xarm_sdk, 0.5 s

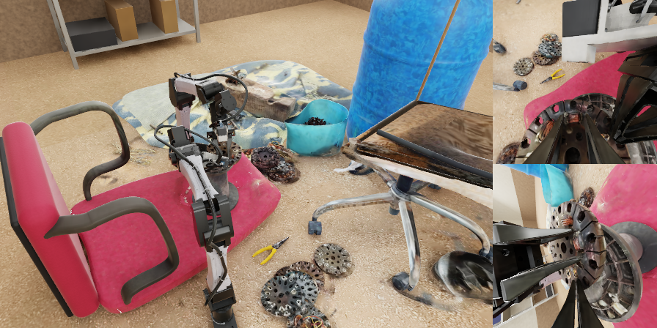R 58 6 326, 55 63 -55, -27 -49 -83, 0. L 113 -7 328, -6 -68 -73, -99 11 -2, 27. Camera -88 -1002 1112, 21 75 -63, 96 -27 0
right.set_servo_cartesian([58.4, 5.7, 326.2, -123.5, -5.8, -37.8])
right.set_gripper_position(0)
left.set_servo_cartesian([113.0, -6.7, 328.3, -178.3, -43.1, -97.6])
left.set_gripper_position(253)

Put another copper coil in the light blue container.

right.set_servo_cartesian([61.8, 4.3, 308.3, -125.9, -8.3, -37.5])
left.set_servo_cartesian([115.1, -3.4, 326.5, -178.3, -43.0, -97.7])
left.set_gripper_position(0)
